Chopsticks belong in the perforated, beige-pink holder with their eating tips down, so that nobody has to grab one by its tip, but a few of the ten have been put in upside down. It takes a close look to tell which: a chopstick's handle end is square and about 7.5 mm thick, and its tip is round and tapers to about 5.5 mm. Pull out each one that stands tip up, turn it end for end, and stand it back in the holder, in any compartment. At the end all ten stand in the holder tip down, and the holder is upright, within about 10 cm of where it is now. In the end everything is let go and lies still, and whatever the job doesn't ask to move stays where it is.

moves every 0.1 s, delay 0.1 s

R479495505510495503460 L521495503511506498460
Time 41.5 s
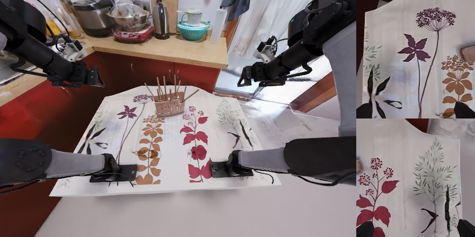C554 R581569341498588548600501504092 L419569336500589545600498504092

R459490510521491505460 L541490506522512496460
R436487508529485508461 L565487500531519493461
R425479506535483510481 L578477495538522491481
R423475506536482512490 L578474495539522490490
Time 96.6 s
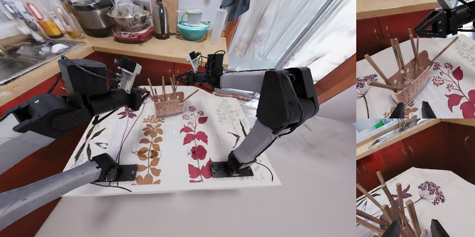C554 R505584376407521530535535587035 L475570330549540578584500446021

R497514505497501499500 L496494499
R497512503497501499500 L498499500
R497507502
R499502500
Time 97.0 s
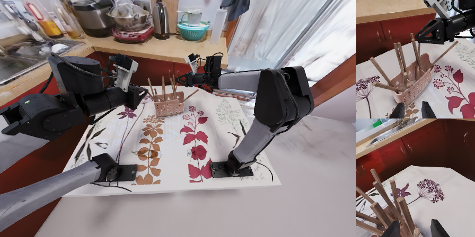C554 R504588377407522530536537586035 L474569330549539578585500447021

R500500501
hold
hold
R500500500500500500466 L501500500500500500532
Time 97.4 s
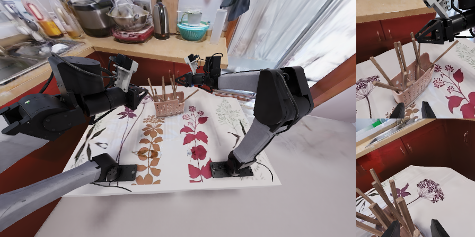C554 R504587377407522530536537586035 L474569330549539578585500447021

R500500500500500500466 L501500500500500500532
R500500500500500500487 L500500500500500500517
R500500500501500499492
R502487501499500499492
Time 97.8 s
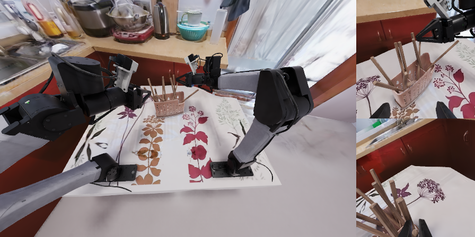C554 R504587377407522530536538585009 L474569330549539578585500447052

R503475502497499498492
R505459505497499499492
R507448507
R510447506 L497491507496494489500
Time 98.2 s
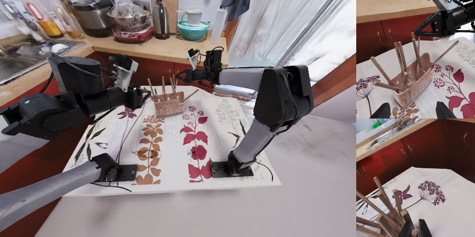C554 R503576379407523530536538585009 L474569330549539578585499448052

R512450506497499501493 L495482514492487479500
R515453507496499501493 L493475519489482470500
R515459508495498501493 L493473521488478465500
R514466506493497501493 L493480522486476464500
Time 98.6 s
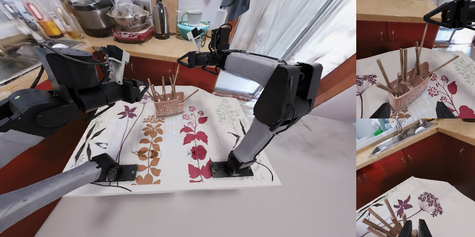C554 R506561384408521532538536585009 L472562333545535582589476461052

R514470504492496500493 L493482521487475463500
R517466506490498501493 L493482520487474462500
R520461510488500502493 L493483518488474461500
R532459519481510507493 L494484518488474461500
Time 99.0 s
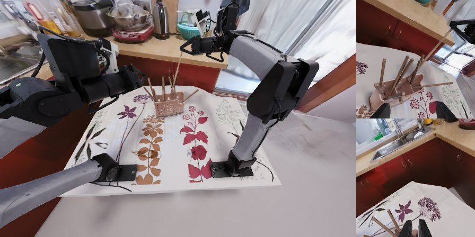C554 R509549390408521532538538584009 L469558339536535587582443489052

R542461527473518511493 L495487516488474461500
R553479527463528515493 L497489515488474461500
R558493526457535517493 L497492514487474462500
R556516511450540518493 L496497513486474463500
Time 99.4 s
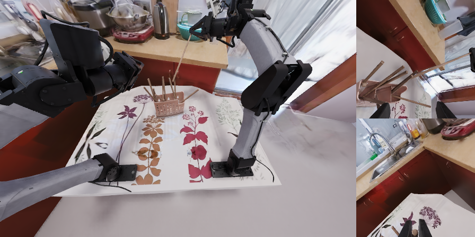C554 R523541400414520548549561562009 L468554344527533591554417515052

R553523495449543519493 L496500512485475464500
R545523472451545519493 L497504511486477468500
R540515457455548519493 L498505511487480472500
R529514443456550519493 L499507509489484478500
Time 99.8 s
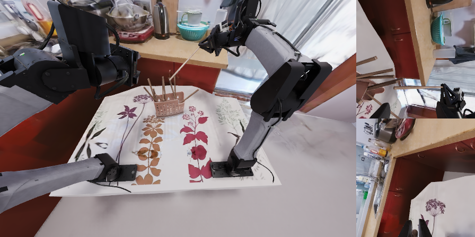C554 R536556397434540564551586497009 L467551348518536592517407533052

R519518435455551518493 L500508508491487483500
R494517428457547517493 L500509507493491490500
R479516424458545516493 L500510507495494495500
R471507434466536512493 L501512511496497498500
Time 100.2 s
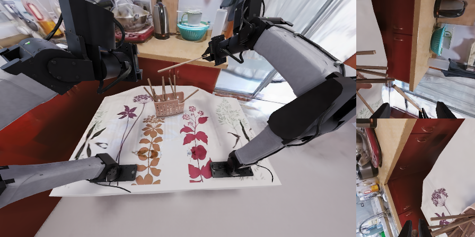C554 R531561378454559566525580446009 L468552350515539591499408539052

R472499445473529509493 L501513514497498500500
R486491465484521506493 L503515521
R495486479491515504493 L504515527
R505495490494511501493 L507514528
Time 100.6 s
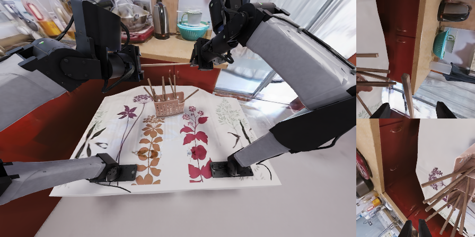C554 R519560364461569561507568427009 L467556355511542590498409542052

R508498494495508499493 L509512527
R507498494497505499493 L509509521501503500500
R506495494498503499493 L508508516501503501500
R506494494 L507506511501503501500
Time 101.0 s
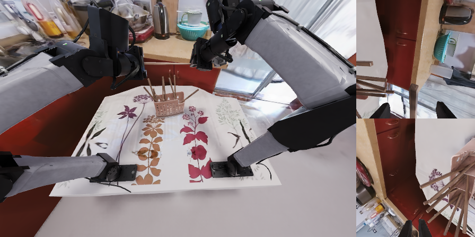C554 R520561364463570561504566425009 L468558360511542590497409542052

R505493494 L506505508501503501500
R504495495 L505506507500503502500
R503497496 L505507506500503502500
R502499497 L504507506500503502500
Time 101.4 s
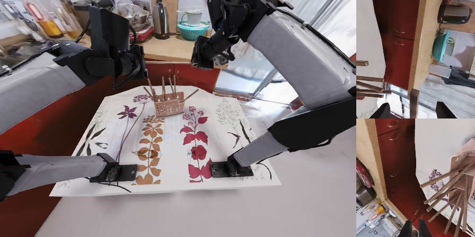C554 R521560363465572560503565424009 L469557360512541591496409541052

R501498498 L504507506500503502500
R501497499 L504508505499503503500
R500497499 L503508503499502502500
R500497500 L502507501
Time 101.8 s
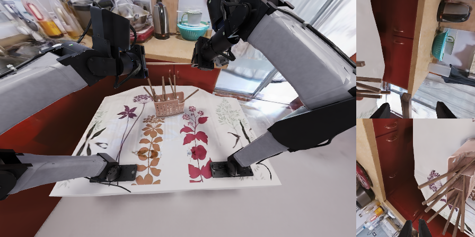C554 R521561363465572560503565424009 L470557362513540591498409541052

R500497500 L500505500
R500497500 L499503499
R500497500 L499502499
R500497500
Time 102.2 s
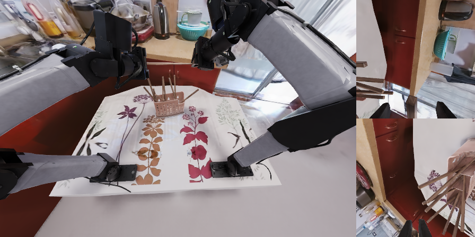C554 R521560363465572560503565424009 L470559362514541590499409542052

R500498500
R500498500
hold
hold
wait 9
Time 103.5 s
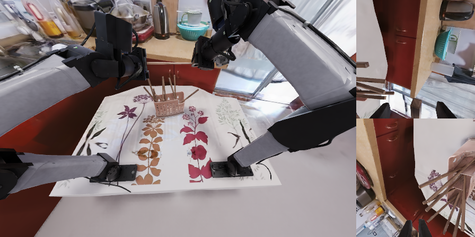C554 R522560363465572560503565424009 L470559362513541590499409542052

hold
hold
L500499500500500500460
L500499500500500500460
L500499500500500500467
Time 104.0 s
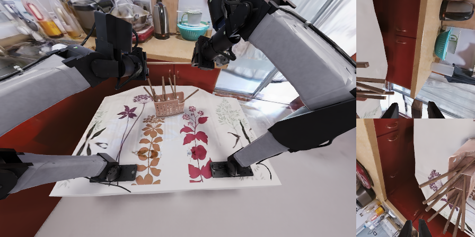C554 R522560363465572560504565424009 L470559362514541590499409541011

L500499499500500500487
L500500499499500501493
L500500499499500501493
R499500501501500501540 L499500499499500501493
R499500500501500501540
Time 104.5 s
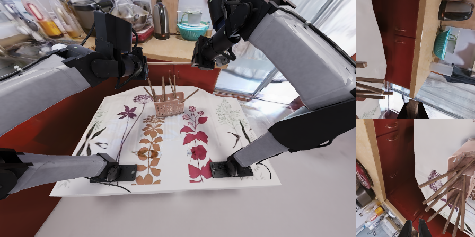C554 R521559363465571561503566425033 L470559362514541590499409542009

R506487488505497498532
R514476475508494494506
R515479469518483485500 L497483510506507518493
R513489467526473475500 L494468521512515536493
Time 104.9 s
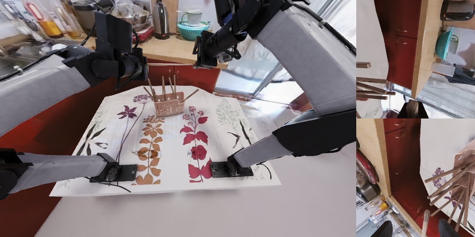C554 R524552359462564566506573432051 L470559362513542590502409542009

R509504473532466467500 L497452528517519549493
R503508484537462464500 L503449529519521556493
R499508491540460463500 L518454521519522559493
R496506492542458464500 L525457514519521560493
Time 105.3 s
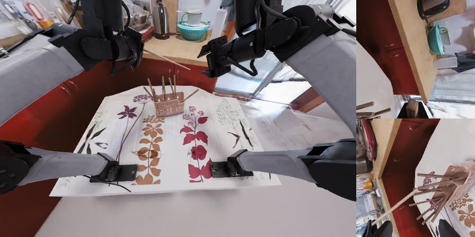C554 R528555348457556571548581465051 L468542369511531595550416521009

R494504490543457465500 L536464504521521560493
R495504489544456466500 L545468497523520559493
R494506487545456466500 L553486488524519556493
R493508486545455466500 L556499483524517552493
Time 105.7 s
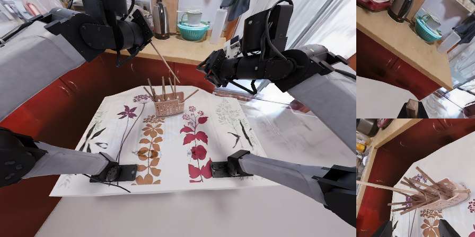C554 R529558343446545571575563518051 L481533366520521596589454492009

R493512484544456467500 L548519485519513541493
R494515483543457468500 L537529485514510531493
R495518483536463472500 L519518491511505518493
R496520484530468477500 L510506493509503508493
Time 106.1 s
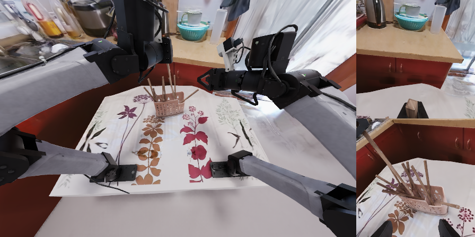C554 R529564339434540563574524562051 L496547361527522594596493474009

R496516488521476484500 L504492496509501502493
R497514491514483490500 L501488497508500499493
R496508494509489494500 L501488498506500498493
R496505496505492497500 L502491498505500497493
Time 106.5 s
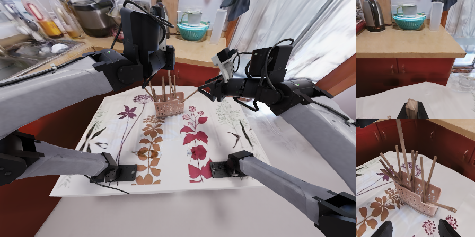C554 R529568336429539558564504576051 L496546361527519594596497473009

R497503498503494498500 L502493498504501498493
R497504499502495499500 L502493498504501498493
R498504500501496500500 L502494498503501498493
R498504500500497500500 L502495498503501498493
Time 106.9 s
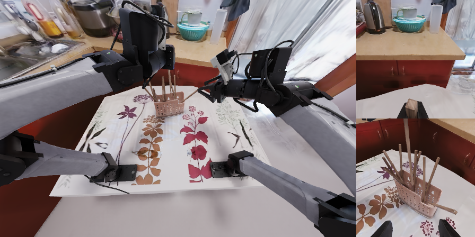C554 R529568335427538557562501578051 L496545360528517595596497473009

R498504500 L501497499
R498504500
R499504501
R500504501
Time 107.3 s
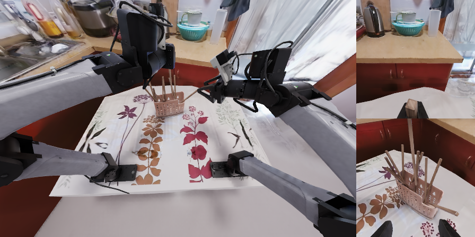C554 R528568335426538556561501580051 L497544360528514595596496472008

R500502501
hold
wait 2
L500511502501500500493
L501521504504499499493
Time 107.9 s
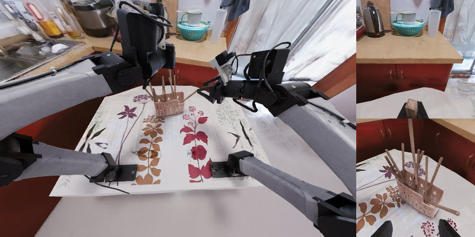C554 R528568335426538556560501580051 L497545360528514595596496472008

L503534504505499501493
L504536504506499501493
L506532501507499501493
L509529500509499501493
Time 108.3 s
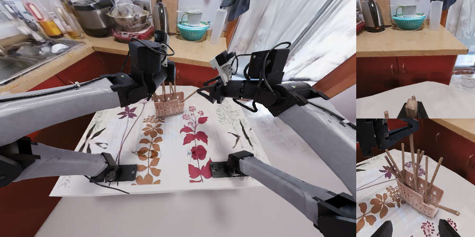C554 R528568335426538556560501580051 L497561360527514595596501472008

L511530500509499502493
L512535502508499503493
L512542504505499504493
L511547504503499505493
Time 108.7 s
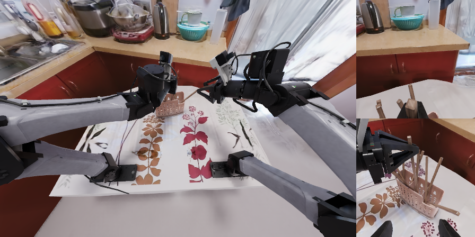C554 R528568335426538556560501580051 L500575359527510596596507472008

L509538503502500504493
L507529503501500503493
L505515503
L504508503
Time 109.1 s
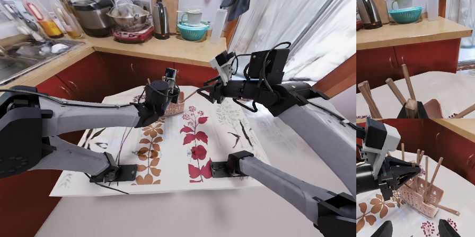C554 R528568335426538556560501580051 L501582359527510596595510472008

L504508503
L504510503
L504512503
L503511502
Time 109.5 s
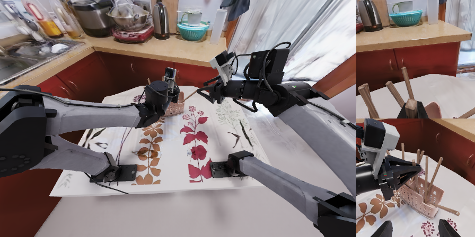C554 R528568335426538556560501580051 L501582359527509596595510472008

L502506501
hold
hold
hold
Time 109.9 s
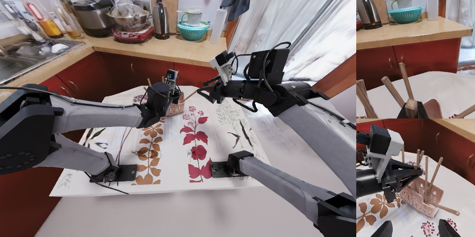C554 R528568335426538556560501580051 L501584360527510596595511472008

L500500500500500500514
L500500500500500500513
L495498488499498502510
L489496477498497503500
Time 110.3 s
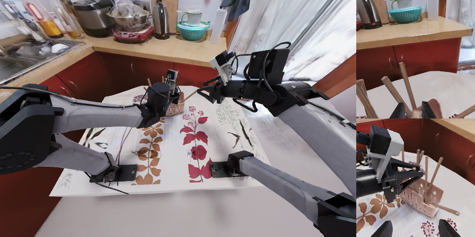C554 R528569335426538556561501580051 L502584359527510596595511472020

L486496461492503505500
L482493452486509505500
L473490453481513504500
L469497455476517504500
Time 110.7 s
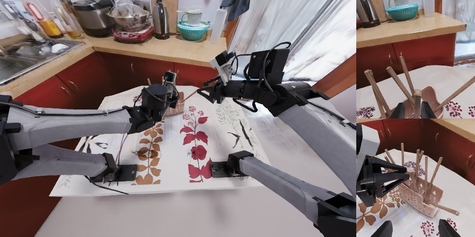C554 R529569335426538556561501579051 L497578347531515594594512467020

L463503456473519505500
L458501456472520505500
L455489460478516501500
L456481462484512498500
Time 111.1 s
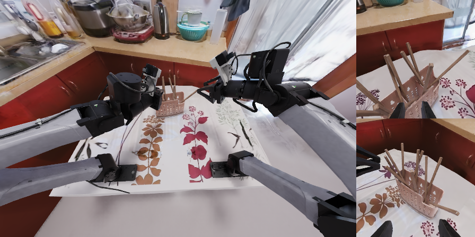C554 R529569335426538556561501579051 L483573338542532585588508453020

L468487469488509497500
L480492476491507498500
L493498482494507499500
L498498486496506500500
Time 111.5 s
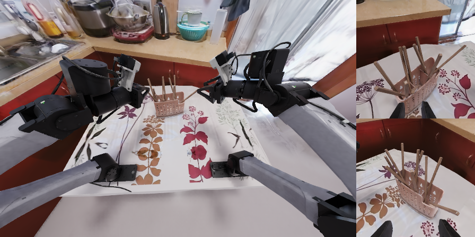C554 R529569335426538556561501579051 L474570333545538581587502450020

L499494488498505499500
L498491490499503498500
L498489491500503498500
L497488492500502497500
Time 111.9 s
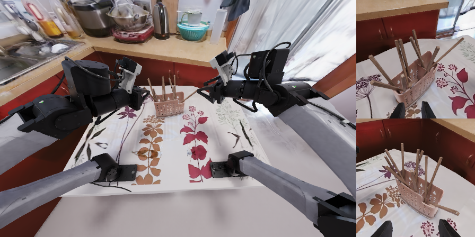C554 R529569335426538556561501579051 L475572331547541579586502448020

L498489493501502497500
L499493496
L500498498
hold
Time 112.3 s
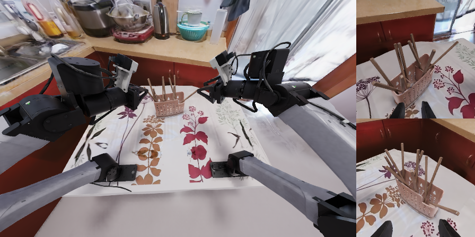C554 R529569335426538556561501579051 L474568330549538578585500447020

hold
hold
hold
hold
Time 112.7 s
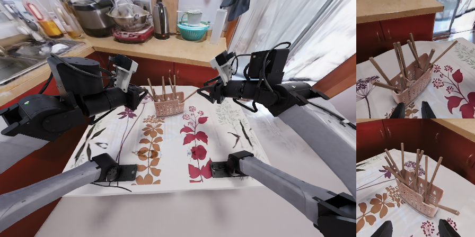C554 R529569335426539556561501579051 L474568329549539578585500447020

hold
hold
hold
hold
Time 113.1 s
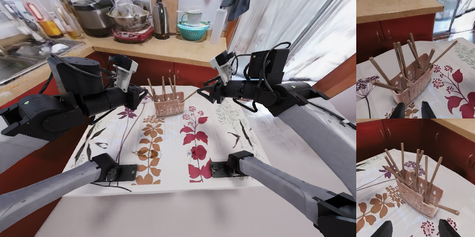C554 R529569335426539556561501579051 L474568329549539578585500447020

hold
hold
hold
hold
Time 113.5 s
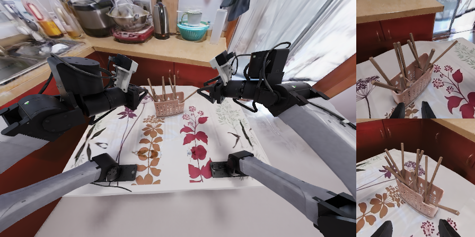C554 R529569335426539556561501579051 L474568329549539578585500447020

hold
hold
hold
hold
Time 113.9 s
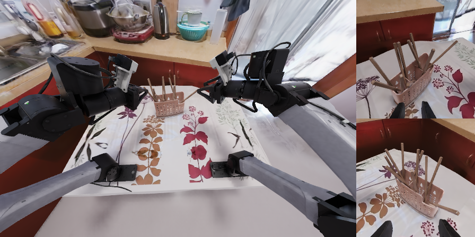C554 R529569335426539556561501579051 L474568329549539578585500447020

done
